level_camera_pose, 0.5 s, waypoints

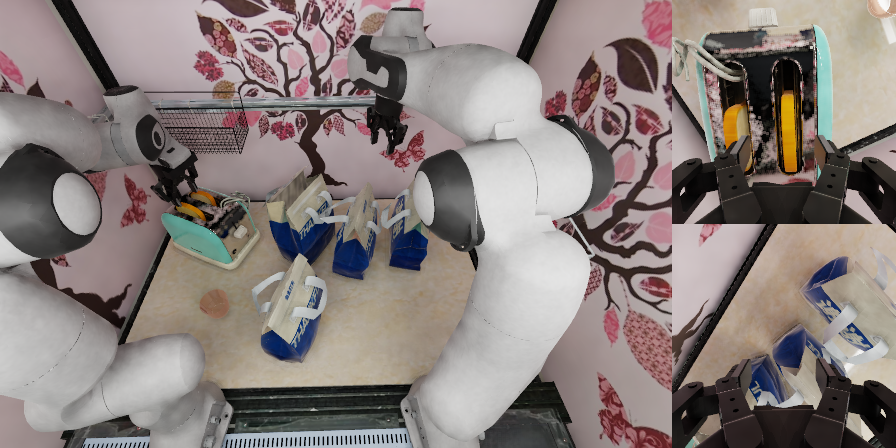R 130 511 741, -5 100 -2, 60 1 -80, 58. L -465 624 651, 2 100 4, -45 4 -89, 58. Camera 881, -1 76 65, 100 1 0
R532628435495600498560501420058 L384656413502600504455504411058

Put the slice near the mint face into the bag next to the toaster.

R533628435495600498561501420058 L383657412500600500458500409058
